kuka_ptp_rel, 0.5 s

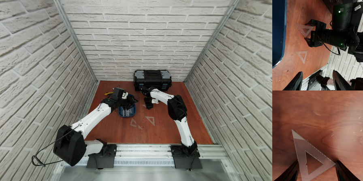R joints 33 135 108 -63 3 113, 381 -63 13, 1 -4 -100, -98 -19 0, 62. L joints -23 79 57 -25 34 -60, 301 72 197, 30 -74 -60, 25 -55 80, 56. Camera -48 65 799, 63 0 -78, 0 -100 1

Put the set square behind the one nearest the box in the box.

R: PTP_REL {A1 -1.35, A2 -8.47, A3 -3.76, A4 4.23, A5 -2.80, A6 -4.21}
R: GRIP(56.9)
L: PTP_REL {A1 -2.67, A2 3.75, A3 -0.99, A4 6.16, A5 -1.86, A6 -2.28}
L: GRIP(56.1)
